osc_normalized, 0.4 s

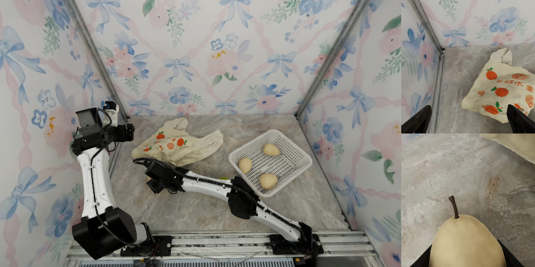R 271 300 46, 39 52 -76, 77 -64 -5, 62. L 378 408 309, 80 -1 -60, -3 -100 -2, 91. Camera -114 80 865, 64 0 -77, -1 -100 -1

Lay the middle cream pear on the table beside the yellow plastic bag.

[0.004, 0.001, -0.038, -0.006, 0.003, -0.009, -0.95, 0.000, 0.000, 0.000, 0.000, 0.000, 0.000, -1.00]
